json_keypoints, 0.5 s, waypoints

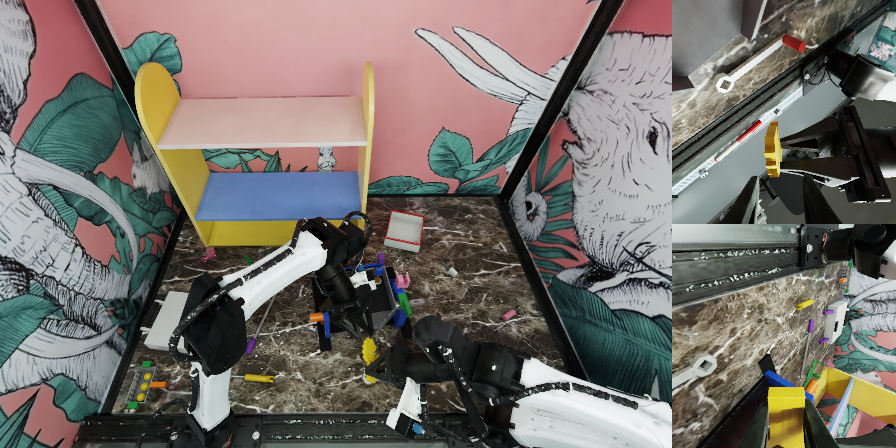R 93 -42 155, 10 78 -62, 9 62 78, 22. L 165 -19 192, -56 -46 -69, -14 -76 63, 30. Camera -112 36 878, 64 0 -77, -1 -100 0
{"right": {"points": [80.7, -135.0, 229.3, 90.7, -54.6, 138.4, 94.3, -29.0, 170.9]}, "left": {"points": [232.1, 36.2, 274.3, 161.2, -38.3, 207.6, 168.4, -0.1, 176.0]}}

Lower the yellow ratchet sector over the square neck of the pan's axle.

{"right": {"points": [80.5, -135.7, 229.5, 91.4, -48.7, 147.0, 93.1, -36.3, 162.7]}, "left": {"points": [215.6, 24.8, 240.0, 143.2, -50.5, 175.8, 148.2, -11.5, 144.2]}}
